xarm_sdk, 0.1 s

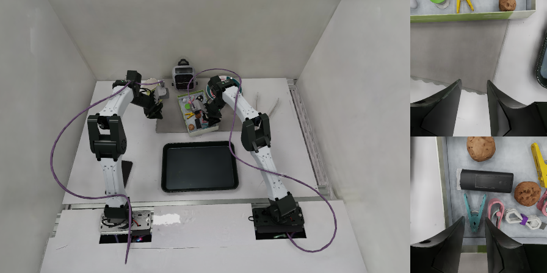R 454 -42 42, -16 53 -83, 96 27 -1, 27. L 467 185 110, 14 -69 -71, -98 -22 2, 32. Camera -160 4 969, 50 -2 -87, -3 -100 1
right.set_servo_cartesian([454.3, -41.6, 42.4, -179.4, -33.5, 105.3])
right.set_gripper_position(262)
left.set_servo_cartesian([466.9, 185.2, 110.4, 178.2, -44.7, -76.1])
left.set_gripper_position(310)

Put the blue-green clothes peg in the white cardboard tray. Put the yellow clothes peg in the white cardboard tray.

right.set_servo_cartesian([454.5, -41.1, 41.5, -179.1, -33.7, 105.2])
right.set_gripper_position(312)
left.set_servo_cartesian([467.0, 185.2, 110.6, 178.2, -44.8, -76.1])
left.set_gripper_position(305)
